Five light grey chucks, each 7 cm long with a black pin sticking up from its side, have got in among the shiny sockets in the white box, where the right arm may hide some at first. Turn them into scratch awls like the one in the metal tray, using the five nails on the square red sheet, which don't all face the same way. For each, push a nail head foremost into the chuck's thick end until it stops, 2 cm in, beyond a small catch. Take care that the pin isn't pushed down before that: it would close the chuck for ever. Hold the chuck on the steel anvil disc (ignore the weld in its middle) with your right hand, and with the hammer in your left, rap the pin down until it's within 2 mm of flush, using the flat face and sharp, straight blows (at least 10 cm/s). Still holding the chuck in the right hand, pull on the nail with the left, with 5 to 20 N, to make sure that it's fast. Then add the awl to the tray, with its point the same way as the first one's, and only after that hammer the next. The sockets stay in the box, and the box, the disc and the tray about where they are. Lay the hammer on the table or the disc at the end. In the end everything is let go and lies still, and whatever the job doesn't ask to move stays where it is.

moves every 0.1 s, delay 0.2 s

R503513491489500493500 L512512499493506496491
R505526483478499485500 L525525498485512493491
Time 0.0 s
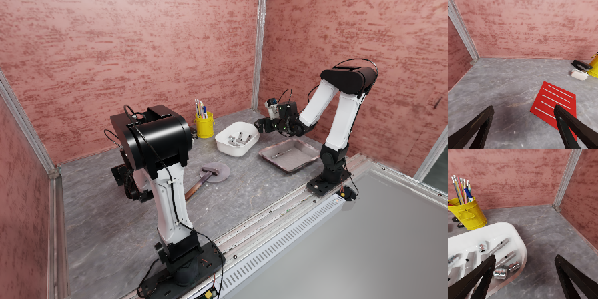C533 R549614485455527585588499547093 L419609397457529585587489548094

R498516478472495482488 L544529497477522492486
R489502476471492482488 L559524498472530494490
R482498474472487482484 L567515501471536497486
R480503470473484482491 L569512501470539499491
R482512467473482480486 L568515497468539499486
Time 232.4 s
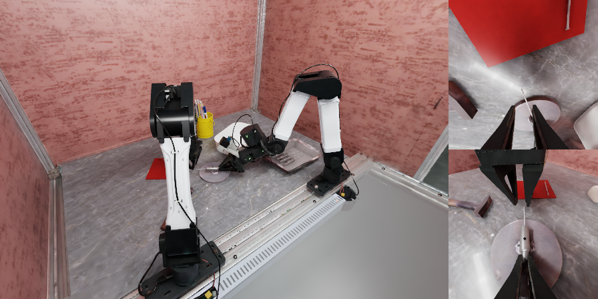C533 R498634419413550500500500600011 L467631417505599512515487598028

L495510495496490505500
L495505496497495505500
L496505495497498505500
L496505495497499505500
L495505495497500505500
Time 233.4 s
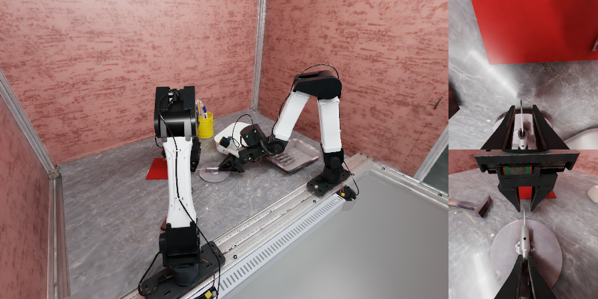C533 R498634419413550500500500600011 L466634417499600508499492600028

hold
hold
hold
hold
hold
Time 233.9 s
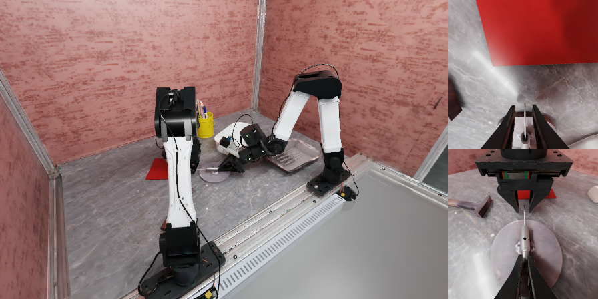C533 R498634419413550500500500600011 L466635416499600506499494600028

hold
L500499502
L501499502
L501499502
L501499502
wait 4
L500500500501500500472
L500500500501500500472
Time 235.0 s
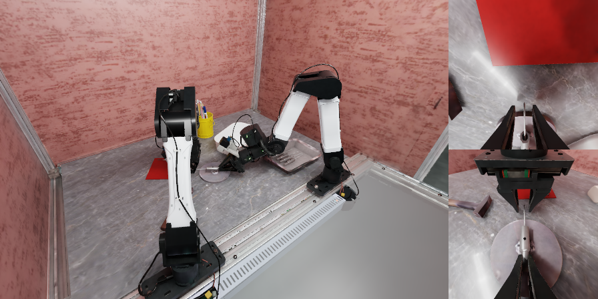C533 R498634419413550500500500600011 L466635416499600506499494600028

L500500500500500500489
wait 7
R505507499500500497490 L493500500500499503500
R511513499499501494490 L485499500501498506500
R519524498498501489490 L473498500501497511500
R528534498497502484490 L462497501501496515500
R533540497496502482490 L457496500501495517500
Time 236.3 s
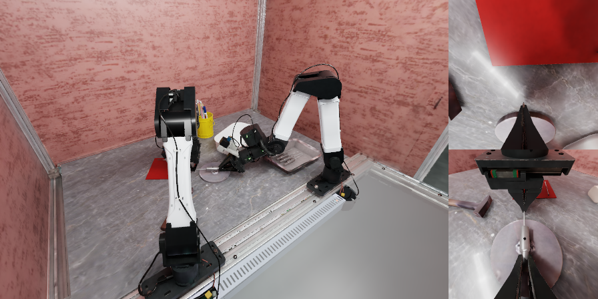C533 R498635419414550500500500600011 L465635416498600507499493600001

R538546496496502479490 L450496501501494519500
R538545496496502479490 L451496501501494519500
R537545496496502479490 L452496501501494519500
R537544496496502480490 L452496501501494519500
R536543496496502480490 L452496500501494519500
R536543496496502480490 L452496500501494519500
R536544496496502480490 L452496500501494519500
R536543496496502480490 L452496500501494519500
R536544496496502480490 L452496500501494519500
R536543496496502480490 L452496500501494519500
R536543496496502480490 L452496500501494519500
R525529497497501487490 L469497500501496511500
R513514498499501494490 L487499499500498504500
R506507499499500498490 L496500499500499501500
R499500499500500501490 L505500499500501499500
L505500499500501499517
L504500499500500499517
L502500499500500499513
hold
R501502500
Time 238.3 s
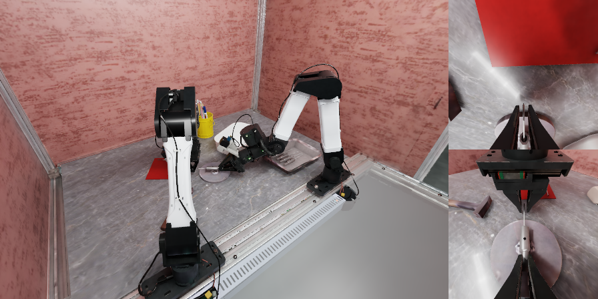C533 R498634419413549500500499600011 L466635416499600507499493600016

R502503500
R501505501
R500507501500500500490
R501511500 L497497496499500500500
R503516499499500498490 L495493494498500500500
R504515498499500497490 L484483493497500500500
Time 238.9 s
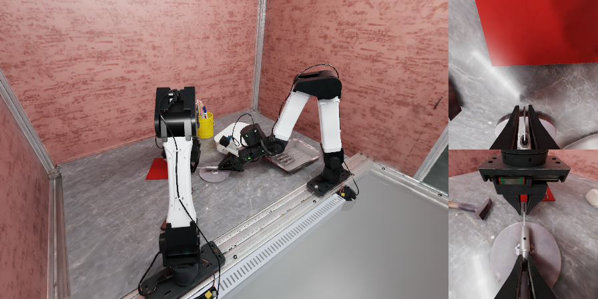C533 R497634419412548501500499600011 L466635416499600506499494600016

R504511499 L474474493497500501500
R504508499499500497516 L459468503498501504500
R505507499499500496516 L451467510499502508500
R507507498499500495513 L450475522498504514500
R508507498499500494500 L452489527495506518500
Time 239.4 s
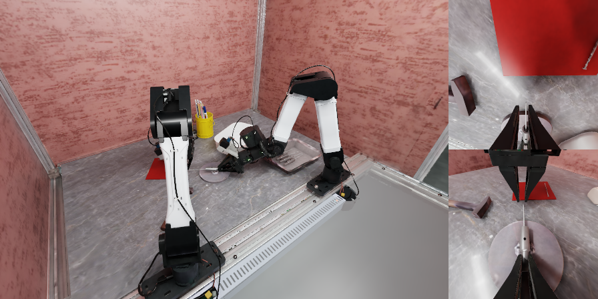C533 R497635419412548500500499600025 L456626417498600507497493600016

R514513498498501487500 L456500531493507519500
R519517498497501482500 L460502532493507519500
R524517497497501472500 L468500529496505516500
R528518497497501463500 L475498526500504512500
R529516496497500456500 L484499510498502508500
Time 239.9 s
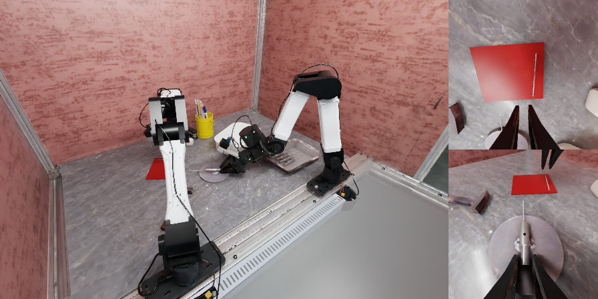C533 R499636419418557500501501600025 L441623435479597510504491600016

R533516494498499452500 L490500501497502505500
R537517492498499449500 L494502495496501504500
R541518492498498447500 L495502494496501503500
R540521492497498446500 L494502496497501503500
R541522492497498446500 L494502497497500503500
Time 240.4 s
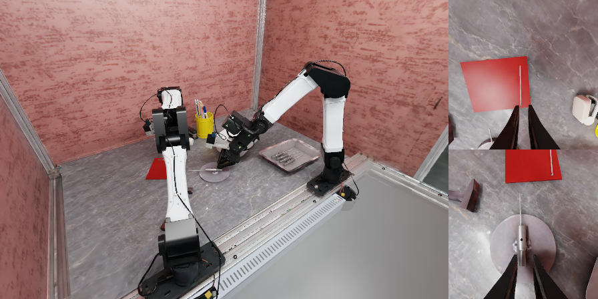C533 R496630421444583501502500600025 L439622439475596511506491599016

R536520492498499452500 L495502499498500503500
R529516492498498459500 L497502500
R525515493498498470500 L498502498
R521516495498499478500
R523515495499499483500
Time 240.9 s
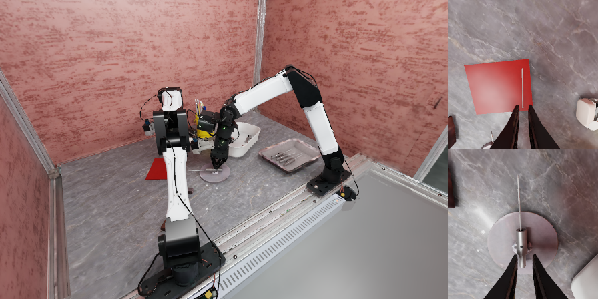C533 R493631421480598500501500600025 L437623438472596508507494600016

R520514495499499486500
R519512495499499489500
R517510495499499490500
R517509495498499490500
R517509495498499490500
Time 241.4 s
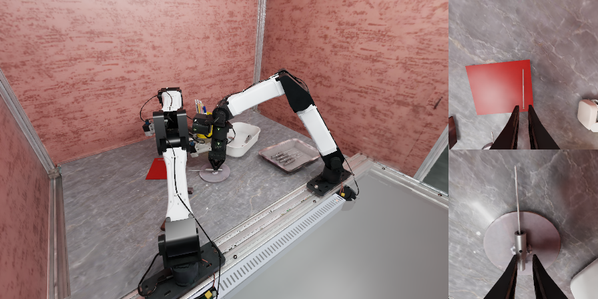C533 R494633421485599501502500600025 L437623438472596508507494600016

R517509495498499490500
R517510495499499491500
R516509495499499491500
R513507496499499493500
R510504497499499495500
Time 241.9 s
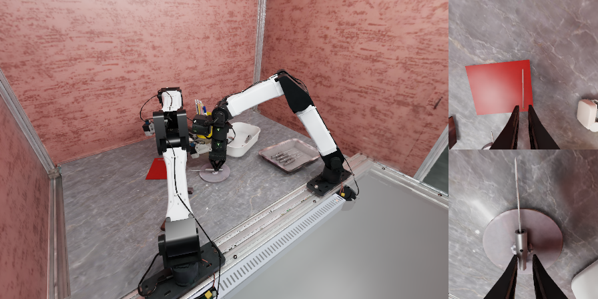C533 R495634420489599500501500600025 L437623438472596508507494600016

R504500499
hold
hold
R498498500
R498499500
